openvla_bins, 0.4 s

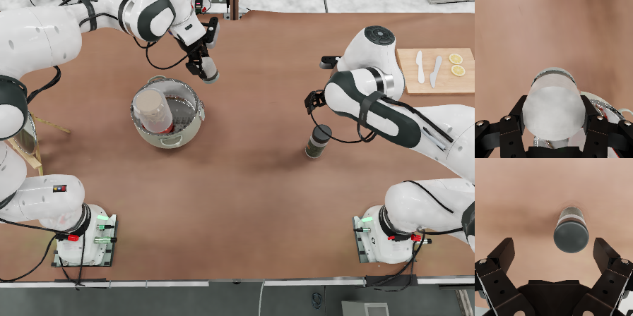R 273 -151 1035, -12 36 93, 99 -5 15, 88. L -105 -293 1045, 26 43 87, -19 90 -39, 59. Camera 1148, 0 -39 -92

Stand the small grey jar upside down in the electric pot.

134 142 135 125 140 122 254 104 163 144 133 99 140 57
